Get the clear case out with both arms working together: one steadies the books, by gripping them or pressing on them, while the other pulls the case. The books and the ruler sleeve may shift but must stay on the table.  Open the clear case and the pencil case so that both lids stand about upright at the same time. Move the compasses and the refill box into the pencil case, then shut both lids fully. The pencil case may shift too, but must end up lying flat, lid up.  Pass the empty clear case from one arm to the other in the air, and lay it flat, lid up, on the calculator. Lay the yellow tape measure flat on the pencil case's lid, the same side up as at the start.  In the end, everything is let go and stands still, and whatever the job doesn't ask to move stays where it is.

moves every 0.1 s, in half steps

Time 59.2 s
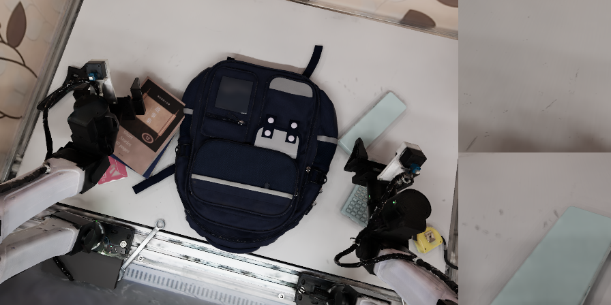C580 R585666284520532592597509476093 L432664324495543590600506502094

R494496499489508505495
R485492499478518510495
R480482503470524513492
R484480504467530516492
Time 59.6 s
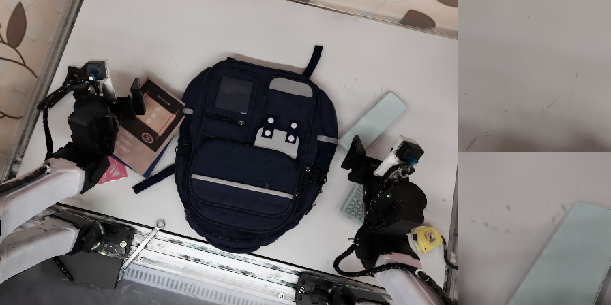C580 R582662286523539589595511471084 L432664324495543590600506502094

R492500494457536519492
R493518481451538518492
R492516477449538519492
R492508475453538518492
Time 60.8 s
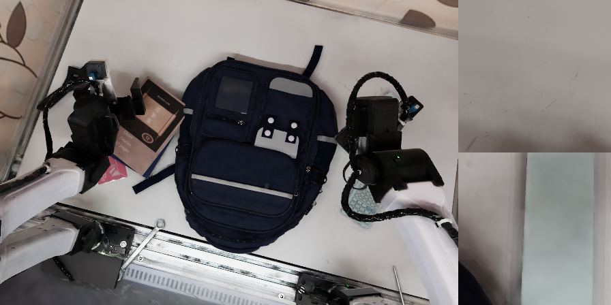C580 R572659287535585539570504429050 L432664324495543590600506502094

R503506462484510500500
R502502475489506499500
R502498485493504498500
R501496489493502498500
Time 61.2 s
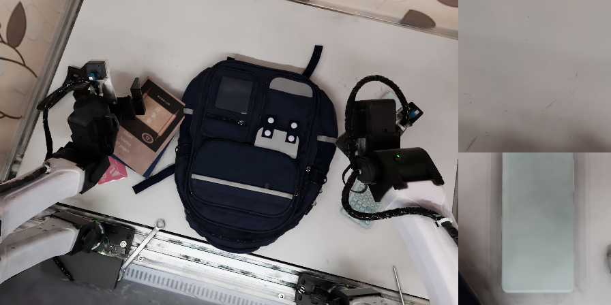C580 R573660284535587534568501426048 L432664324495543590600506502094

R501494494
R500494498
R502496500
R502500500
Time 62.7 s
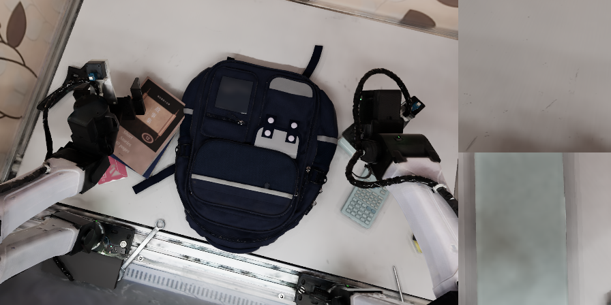C580 R581669290539587530565496424048 L432664324495543590600506502094

R522544538507492502500
R513540530505492503500
R510538522503494505500
R508538515503494505500
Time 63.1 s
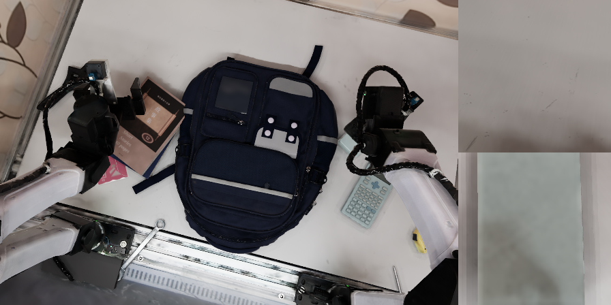C580 R585675295539587531566497425048 L432664324495543590600506502094

R505532511503496505500
R502526508503496503500
R499528502501496504500
R500532498499496504500
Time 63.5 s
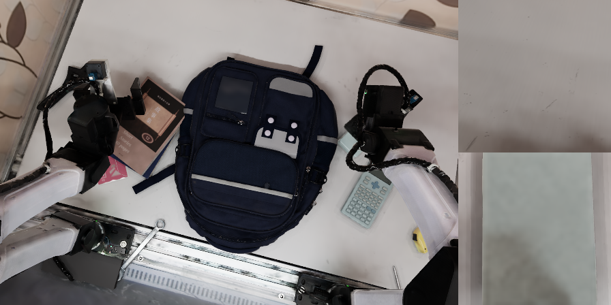C580 R586676297539586533567499426048 L432664324495543590600506502094

R499534496499496504500
R501536496497496505500
R499532494497496505500
R499524494499496504500
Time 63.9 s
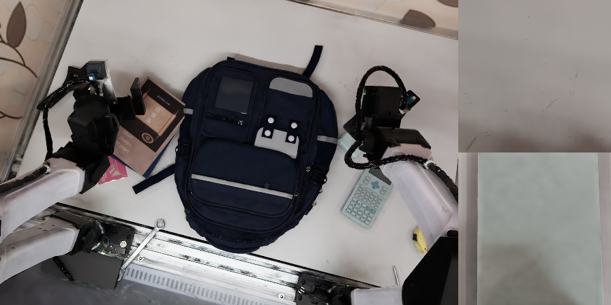C580 R586679297539586533567498426048 L432664324495543590600506502094

R496518493499496506500
R496518493499496506500
R496516491499496504500
R496516491
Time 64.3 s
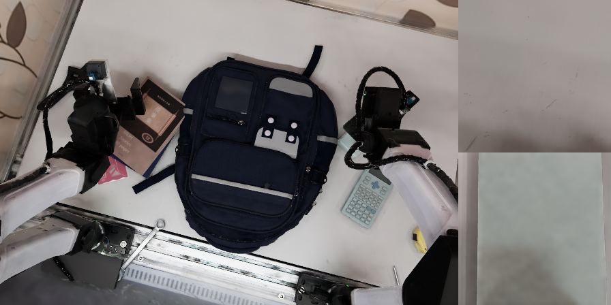C580 R586680297538586533567499426048 L432664324495543590600506502094

R496512493
R497506497
R499506494
R498506492
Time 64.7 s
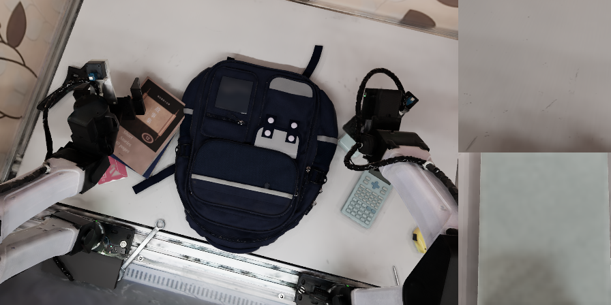C580 R586681297537586535568500427048 L432664324495543590600506502094

R498506490
R498506490
R498506492
R498506490
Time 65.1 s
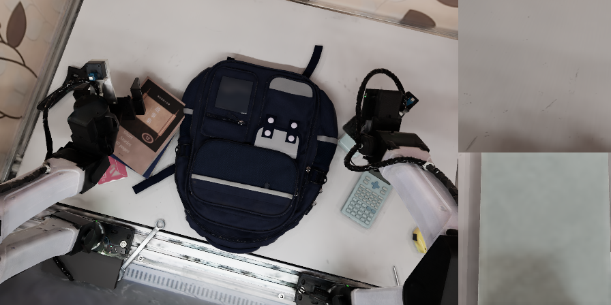C580 R586681297537586535568500427048 L432664324495543590600506502094

R498506492
R498506492
R498506492
R500498490496500501528
R501492489496500501528
R503494489496502501516
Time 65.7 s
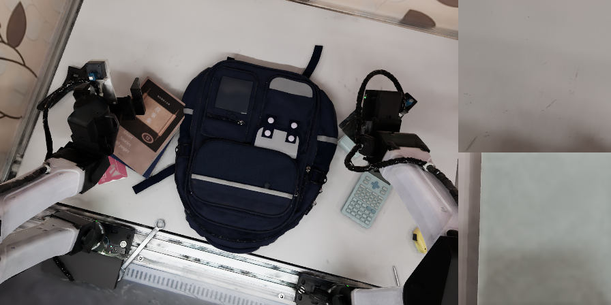C580 R585682295535588532569499427075 L432664324495543590600506502094

R505490497
R506478515507502496500
R506474523511502495500
R506472525513502495500
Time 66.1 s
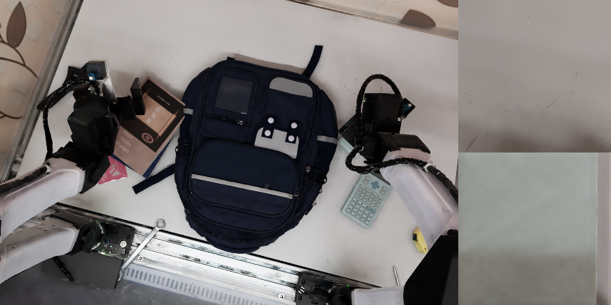C580 R585683293534590529569497427075 L432664324495543590600506502094

R509472527513502495500
R508480525513502495500
R508486525511502495500
R507490521509502496500
R506492517507502496500
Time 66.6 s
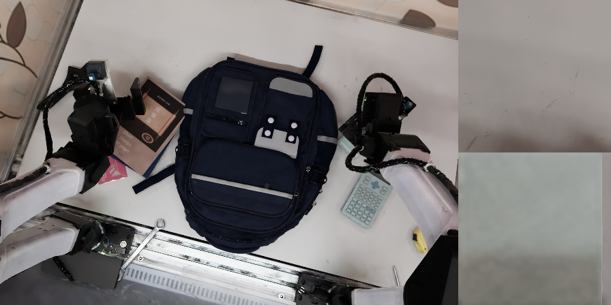C580 R586683294535589531569498427075 L432664324495543590600506502094

R506492515507502496500
R505494513505502497500
R507494511505502497500
R506494509
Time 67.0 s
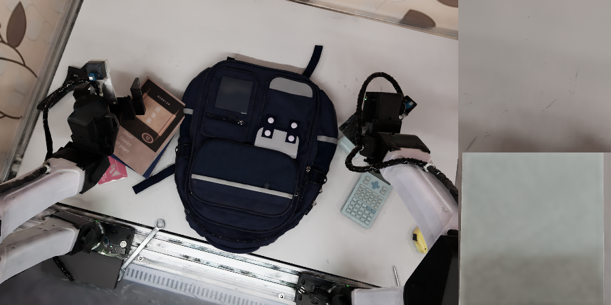C580 R586682295535588532568499427075 L432664324495543590600506502094

R504496509
R503498505
R501498504
hold
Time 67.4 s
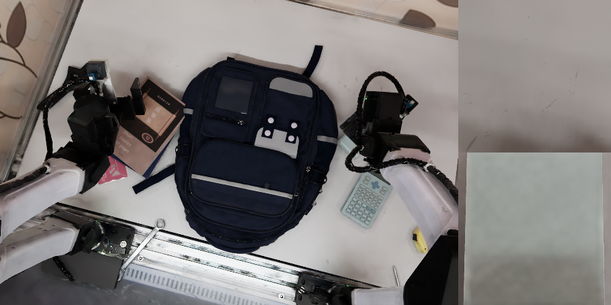C580 R586682296536587533568499427075 L432664324495543590600506502094

hold
hold
R500500500500500500495
R500500500500500500495
R500500500500500500494
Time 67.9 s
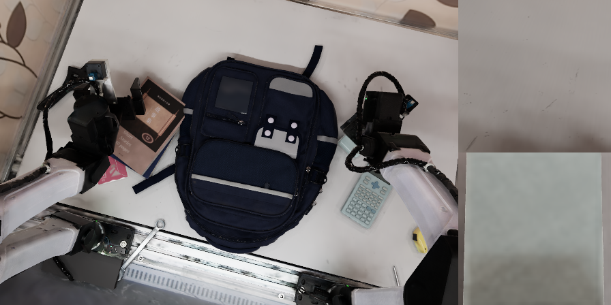C580 R586682296537587533568499427070 L432664324495543590600506502094

R500500500500500500494
R500500500500500500494
R500500500500500500494
R500500500500500500494
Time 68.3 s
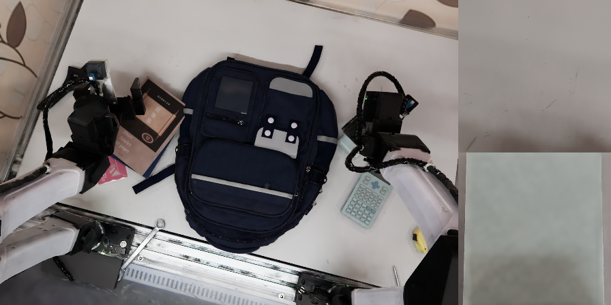C580 R586682296537587533568499427062 L432664324495543590600506502094

R500500500500500500494
R500500500500500500494
R500500500500500500494
R500500500500500500495
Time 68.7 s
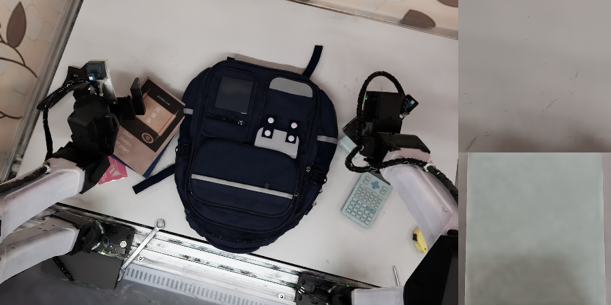C580 R586682296537587533568499427059 L432664324495543590600506502094

R500500500500500500495
R500494500490500492507
R499490502482500484500
R510486508471500474500
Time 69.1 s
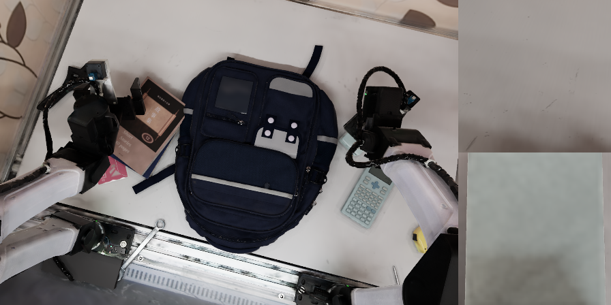C580 R587679298540586531568495427059 L432664324495543590600506502094

R516492506461500468500
R529500499455502466500
R537502493452502462500
R528504481460500473500
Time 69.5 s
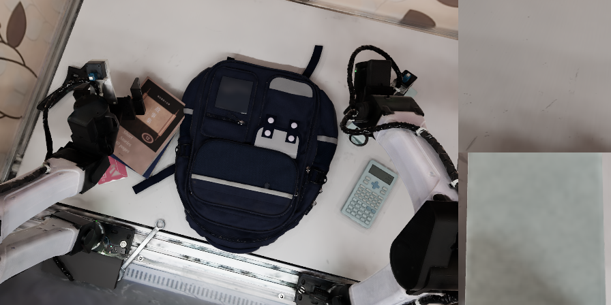C580 R590678304552583519565476428059 L432664324495543590600506502094

R526504479460498473500
R522502480461498475500
R522502490463498474500
R515504484470496480500
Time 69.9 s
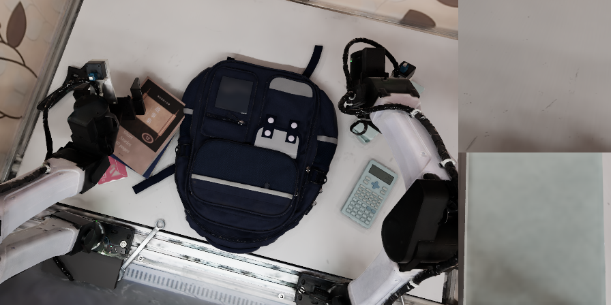C580 R594677306561579510561462431059 L432664324495543590600506502094

R513504478470496480500
R514504480471498482500
R514504490470498480500
R514506490470498480500
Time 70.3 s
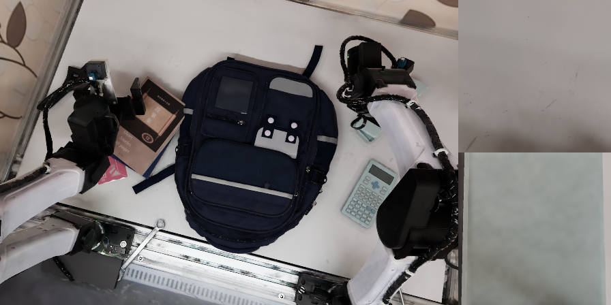C580 R596677307566575504558453434059 L432664324495543590600506502094

R513506485469498481500
R509504479474496486500
R505502478479496489500
R503502477482496492500
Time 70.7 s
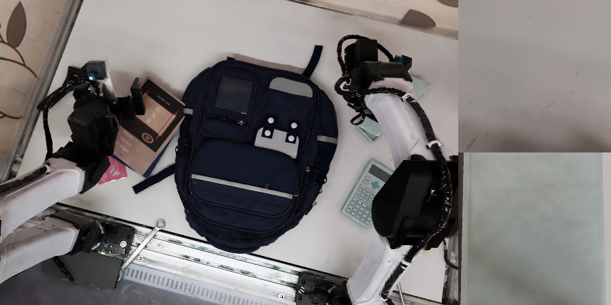C580 R597677307569573500556447437059 L432664324495543590600506502094

R501504479484498492500
R499504480484498494500
R500504482486498493500
R499506486488498495500
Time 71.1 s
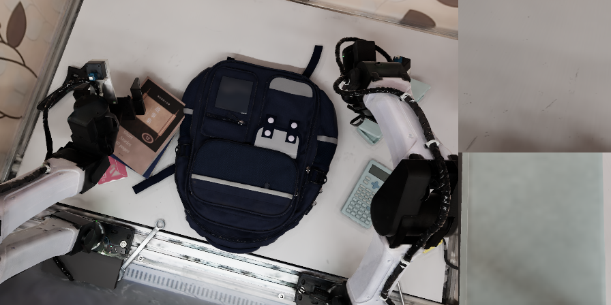C580 R597677306570571498555443439059 L432664324495543590600506502094

R500506490491498496500
R501504494
hold
hold
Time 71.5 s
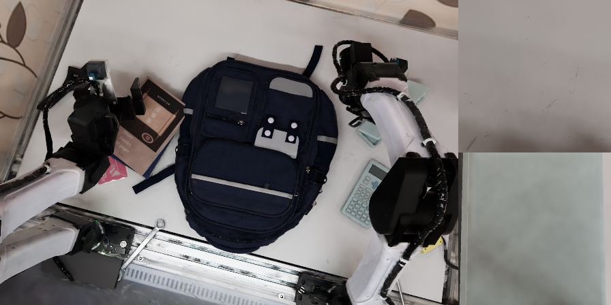C580 R597677305571570496555441441059 L432664324495543590600506502094

hold
hold
R500500502502500501514
R500500502502500501511
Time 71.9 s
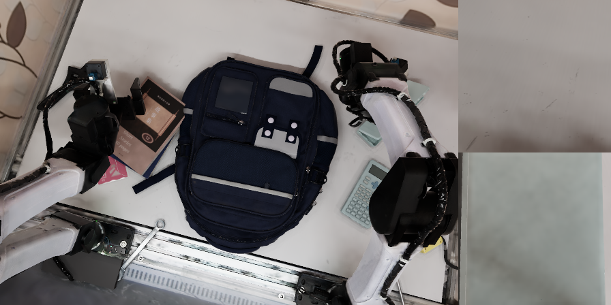C580 R598677305571570496555440441067 L432664324495543590600506502094

R500500500502500501506
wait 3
R488486495
R479472489
R479466489500504508500
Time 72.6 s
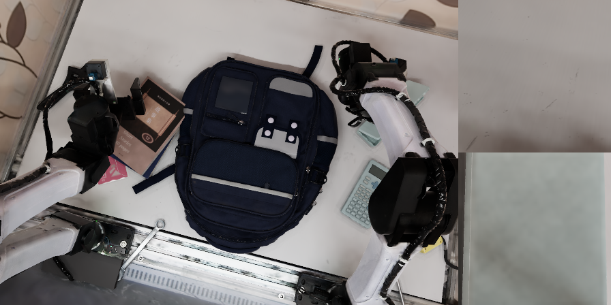C580 R597677305571570496555440442070 L432664324495543590600506502094

R482458494501508514500
R493454498512510522500
R500458498520510530500
R501470487526508537500
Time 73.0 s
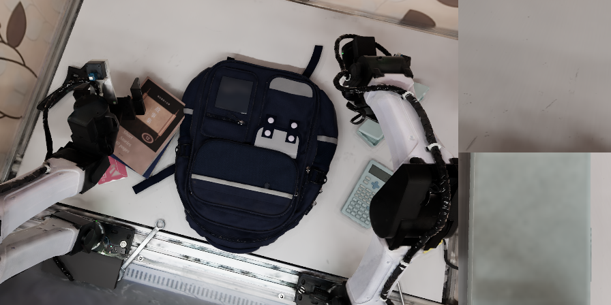C580 R595673304566575496558446439070 L432664324495543590600506502094

R504472484533506541500
R502476491542502543500
R497480503546498544500
R493480514550496545500
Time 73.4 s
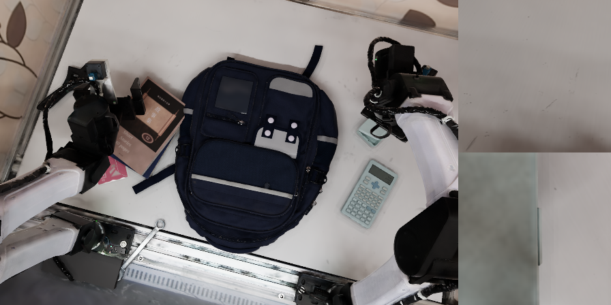C580 R598670298552585505563466430070 L432664324495543590600506502094

R493480520552496545500
R493478522552496545500
R491476523554494544500
R492472525554494544500
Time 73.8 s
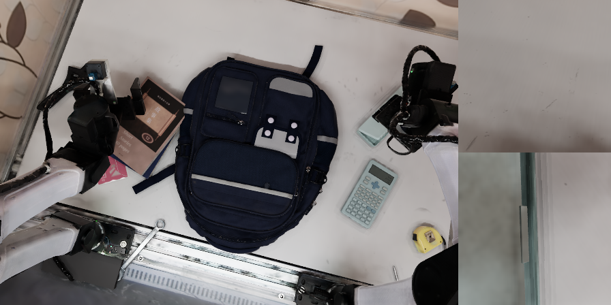C580 R600669296535591522565493425070 L432664324495543590600506502094

R490470525556492544500
R490466527556492544500
R490464527558492543500
R491464529558490541500
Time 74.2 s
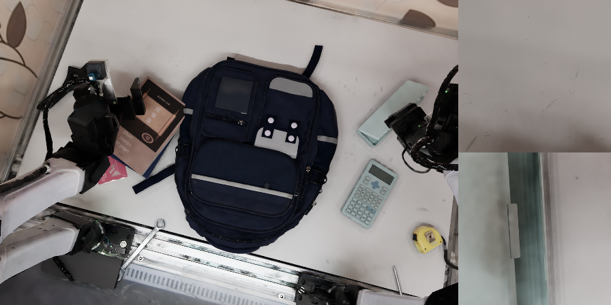C580 R601669294518590539562520424070 L432664324495543590600506502094

R489464530560490541500
R489464530561490541500
R489464530561490541500
R489460531563492540500
